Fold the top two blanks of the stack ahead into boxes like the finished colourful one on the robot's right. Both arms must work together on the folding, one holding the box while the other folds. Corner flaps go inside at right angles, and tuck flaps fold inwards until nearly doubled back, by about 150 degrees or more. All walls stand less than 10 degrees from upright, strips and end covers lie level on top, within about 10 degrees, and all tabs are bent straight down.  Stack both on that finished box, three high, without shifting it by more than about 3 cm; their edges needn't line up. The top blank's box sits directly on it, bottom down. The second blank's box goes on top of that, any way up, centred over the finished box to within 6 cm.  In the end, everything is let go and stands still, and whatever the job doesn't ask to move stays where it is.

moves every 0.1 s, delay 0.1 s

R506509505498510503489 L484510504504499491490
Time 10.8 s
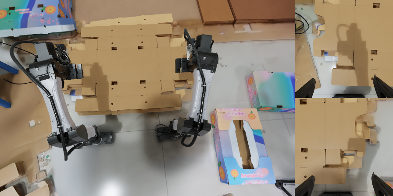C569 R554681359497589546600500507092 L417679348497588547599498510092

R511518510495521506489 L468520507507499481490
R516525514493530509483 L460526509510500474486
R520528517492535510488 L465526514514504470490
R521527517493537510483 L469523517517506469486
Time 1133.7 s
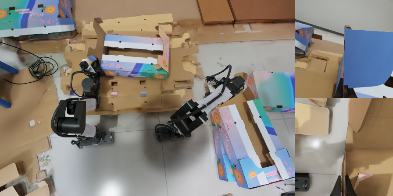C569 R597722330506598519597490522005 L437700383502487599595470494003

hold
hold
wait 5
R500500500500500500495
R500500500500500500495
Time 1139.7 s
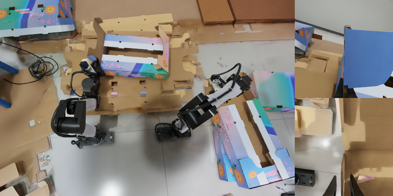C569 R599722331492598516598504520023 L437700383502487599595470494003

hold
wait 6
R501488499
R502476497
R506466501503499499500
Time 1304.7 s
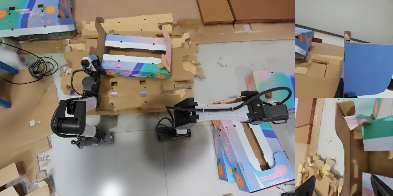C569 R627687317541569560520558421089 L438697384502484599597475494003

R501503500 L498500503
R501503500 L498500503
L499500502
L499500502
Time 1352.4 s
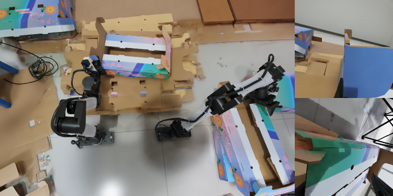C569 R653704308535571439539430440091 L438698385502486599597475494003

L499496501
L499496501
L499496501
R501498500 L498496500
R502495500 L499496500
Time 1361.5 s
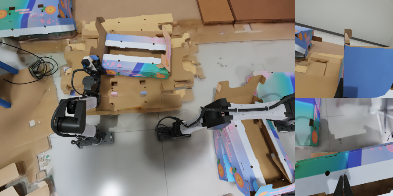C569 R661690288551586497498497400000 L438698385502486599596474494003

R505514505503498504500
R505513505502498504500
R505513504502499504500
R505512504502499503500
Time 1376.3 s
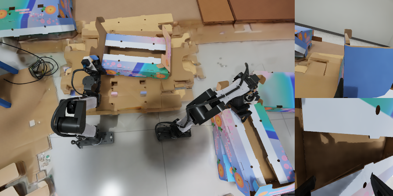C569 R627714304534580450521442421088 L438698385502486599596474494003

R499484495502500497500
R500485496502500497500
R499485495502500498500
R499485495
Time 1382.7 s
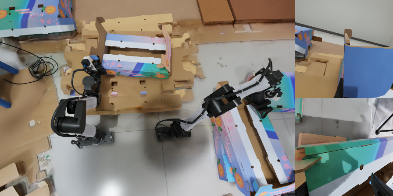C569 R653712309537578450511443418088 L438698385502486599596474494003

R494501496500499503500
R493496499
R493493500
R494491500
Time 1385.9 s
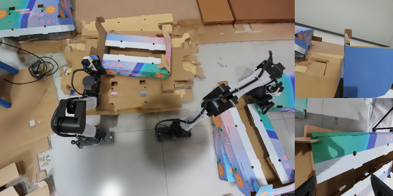C569 R647701311536579451512444418089 L438698385502486599596474494003

R497500503
R498500502
hold
hold
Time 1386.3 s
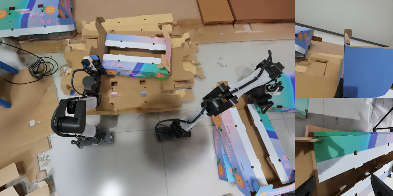C569 R647701312536579451512444418089 L438698385502486599596474494003

hold
R498487508501497496484
R496474516504493491484
R492465525505491487480
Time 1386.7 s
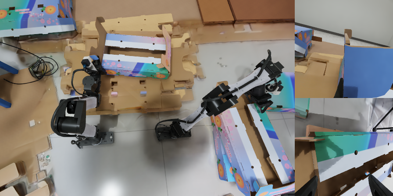C569 R646701314537579451513444418077 L438698385502486599596474494003

R489459529507490485488
R486464531506491487488
R486473533505493489494
R492483522503496492500
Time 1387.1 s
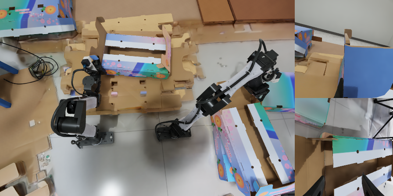C569 R642691324552576461515447417057 L438698385502486599596474494003

R491483522504497492494
R489479525505497490494
R491481520505498491500
R489479522505497491494
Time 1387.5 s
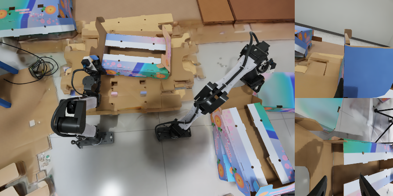C569 R639688334559573466517447417051 L438698385502486599596474494003

R488477523505497490494
R491479518504498492500
R492485520504497492494
R496490520505498491494
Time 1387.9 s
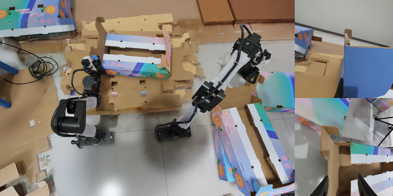C569 R635683342565570472518449416044 L438698385502486599596474494003

R497494521504497491500
R500502513503497493500
R504507503501498495500
R505507497500499497500
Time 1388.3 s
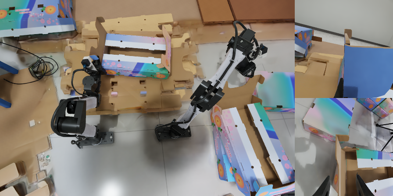C569 R635683350572566478517452414040 L438698385502486599596474494003

R504505496499498498500
R504504496500498498500
R504504496
R504504496499498498500
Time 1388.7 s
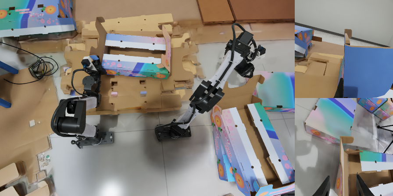C569 R636686351574564480517453413040 L438698385502486599596474494003

R505505496
R503503494
R502500493
R502498493
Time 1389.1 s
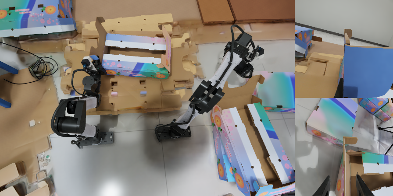C569 R637688352575563481518453414040 L438698385502486599596474494003

R502497493
R502497493
R502497493
R502497494
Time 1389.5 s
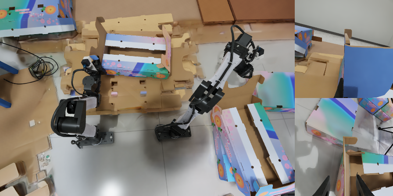C569 R637688352575563481518452414040 L438698385502486599596474494003

R501498496
hold
hold
hold
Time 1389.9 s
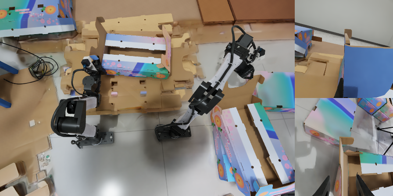C569 R637688350575563480518452414040 L438698385502486599596474494003

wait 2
R506505500
R513511499
R516515497498500500495
R516519497497499501495
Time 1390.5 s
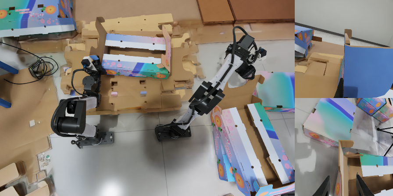C569 R640689350577561481516453413038 L438698385502486599596474494003

R516520499496498502494
R517521498496498503500
R517523499497498503493
R518528500497498504494
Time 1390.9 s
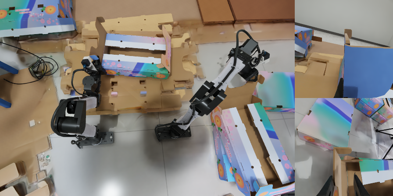C569 R646691348578559480514452413030 L438698385502486599596474494003

R511526502497498505500
R506522504497498506500
R503519506497497505487
R502518507498498505487
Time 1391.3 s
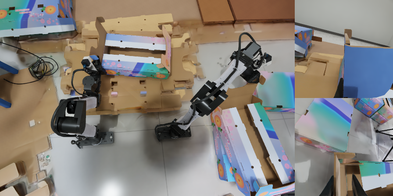C569 R649693347578559480514452414023 L438698385502486599596474494003

R502517506498498504493
R502517506498499504500
R502514505498499504500
R501509504
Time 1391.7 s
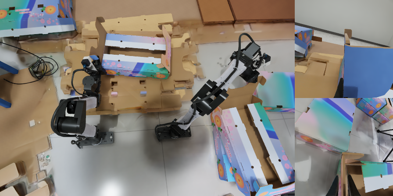C569 R649696348577560479516451414013 L438698385502486599596474494003

R500502502
R500497501
R500496500
R500496500
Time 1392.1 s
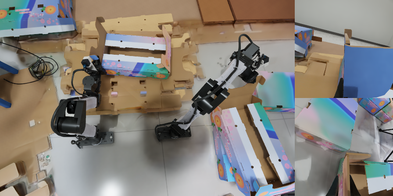C569 R649699348576562479517450415013 L438698385502486599596474494003

R500496501
R501496501501500499494
R501496501501500499494
R500497501
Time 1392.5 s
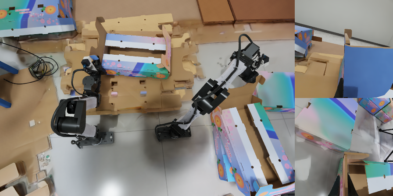C569 R649698348576562479517450415007 L438698385502486599596474494003

hold
hold
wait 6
R500499500500500500496
hold
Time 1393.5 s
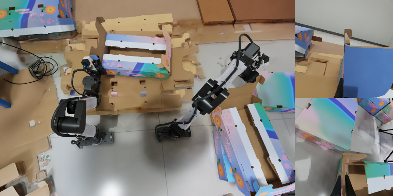C569 R650698348576562480518451415004 L438698385502486599596474494003

hold
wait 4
R501497495505500500498
R502494490511500501498
R502493486515500503498
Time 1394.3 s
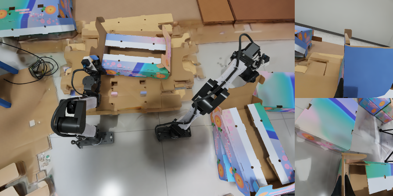C569 R650698348575563480518452414003 L438698385502486599596474494003

R500490484518499503498
R499493485519499503498
R498496487520498504498
R497498489519498504498
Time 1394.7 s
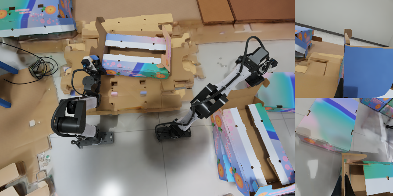C569 R652695342574567490517466407003 L438698385502486599596474494003

R496498491518498504498
R496499493515498503498
R496500495513498503498
R496501495512498503498
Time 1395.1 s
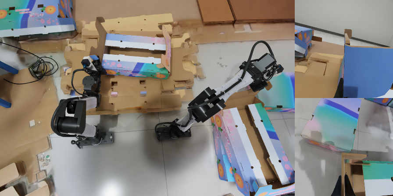C569 R652693339572570500519481404003 L438698385502486599596474494003

R496500494512498502498
R496500494512498502498
R496500496510499502498
R496501499507499501498
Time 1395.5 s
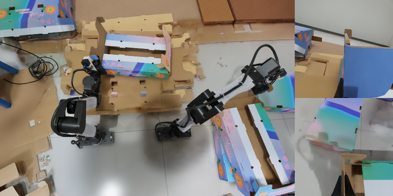C569 R653693336570571507519491402003 L438698385502486599596474494003

R495501501505499501498
R495502501504499501498
R495501501504499501498
R495501501504499500498
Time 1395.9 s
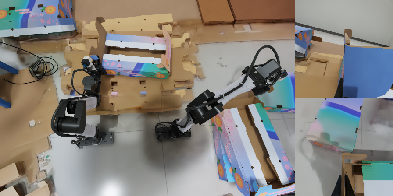C569 R653693336570571508519493402003 L438698385502486599596474494003

R496501501503499500498
R497501501
hold
hold
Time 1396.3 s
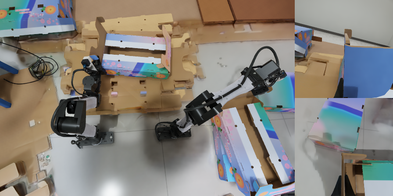C569 R652693336570571511520495402003 L438698385502486599596474494003

hold
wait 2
R501499493505501501498
R502497488511500502498
R503497484515500503498
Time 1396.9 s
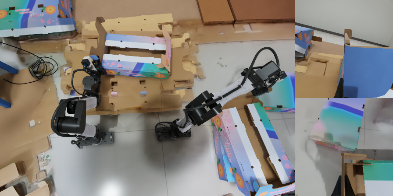C569 R652693335569571514520499402003 L438698385502486599596474494003

R502497483516499504498
R501499483516498504498
R501501484516498505498
R501502484517498505498
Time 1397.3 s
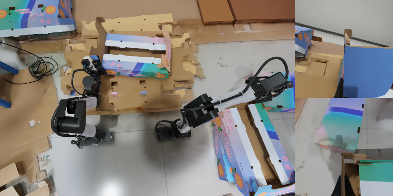C569 R654691328568569525519517403003 L438698385502486599596474494003

R501503484517498505498
R500504484517498505498
R500504485517497505498
R500505485517497505498
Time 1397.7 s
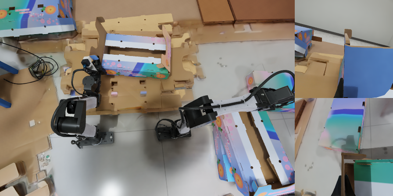C569 R655691321566565537517535408003 L438698385502486599596474494003

R500506485518497505498
R500507485518497505498
R500508485518497505498
R501510486518497506498
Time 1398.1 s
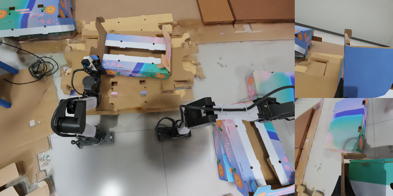C569 R657691314565559548516552416003 L438698385502486599596474494003

R501513487518497506498
R502517487518497507498
R503521488518496508498
R502520494513496507498
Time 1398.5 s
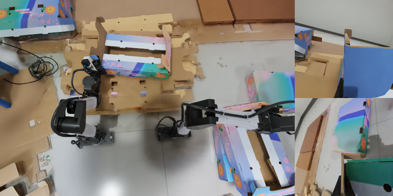C569 R657691307564550558515566426003 L438698385502486599596474494003

R501517500509496506498
R500513503505497505514
R501512502503498504505
R502512502502498504500
